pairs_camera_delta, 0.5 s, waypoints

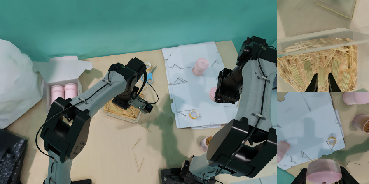R 290 6 724, -8 38 92, -32 87 -38, 56. L -49 46 852, -1 40 92, -49 80 -35, 20. Camera 849, 0 -40 -92

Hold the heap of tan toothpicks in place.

R: rotation rx=-0.1 ry=+0.1 rz=-0.1 grip=-6 | L: position x=+3 y=+4 z=+9 rotation rx=+0.5 ry=+0.5 rz=+0.3 grip=-1
